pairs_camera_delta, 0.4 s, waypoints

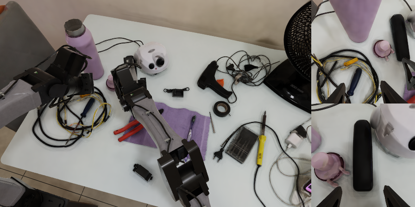R -95 -77 837, -9 -31 95, 99 -10 6, 65. L -255 -70 741, -1 -13 99, 100 -8 0, 57. Camera 772, 0 -46 -89

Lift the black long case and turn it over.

R: position x=-5 y=+1 z=+0 rotation rx=-0.5 ry=-0.5 rz=-0.9 grip=+1 | L: position x=+1 y=+2 z=+1 rotation rx=-0.4 ry=+0.0 rz=+0.2 grip=+1
